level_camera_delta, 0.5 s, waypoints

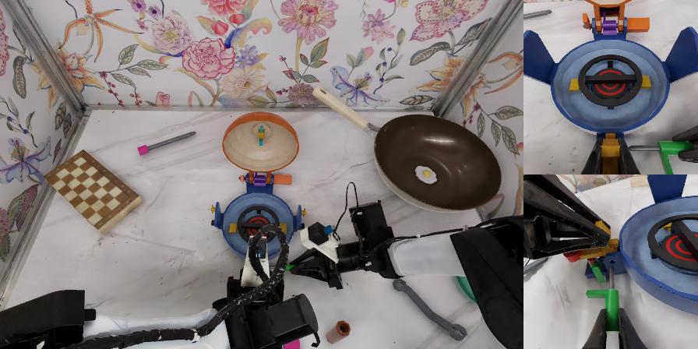R 85 665 226, -92 38 -6, 3 24 97, 12. L -2 631 220, 2 52 85, 100 1 -4, 15. Camera 696, 1 81 58, 100 -1 0

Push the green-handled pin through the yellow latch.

R496499501501500500488 L498507501501499499485
